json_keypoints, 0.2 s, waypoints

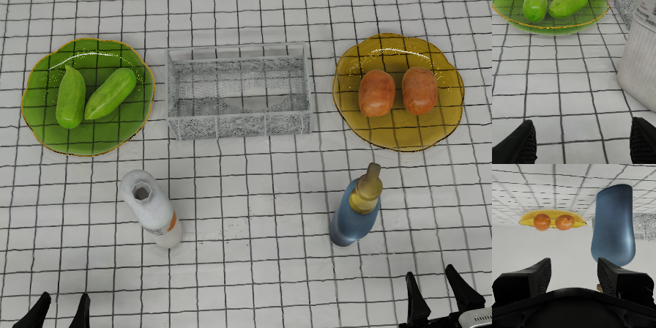R 184 -273 136, 95 12 -29, -13 99 -1, 54. L 176 270 123, 91 -14 -40, -11 -99 9, 54. Camera 84 7 943, 34 -2 -94, -5 -100 0
{"right": {"points": [69.9, -287.9, 170.4, 188.6, -309.9, 135.7, 179.1, -236.7, 135.3]}, "left": {"points": [67.0, 286.7, 170.7, 171.7, 233.6, 126.4, 179.9, 306.5, 119.7]}}

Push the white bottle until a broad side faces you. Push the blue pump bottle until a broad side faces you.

{"right": {"points": [99.6, -261.2, 175.2, 208.4, -235.2, 130.7, 204.1, -216.4, 135.7]}, "left": {"points": [107.5, 251.2, 171.9, 210.1, 209.3, 124.9, 213.9, 228.4, 120.4]}}
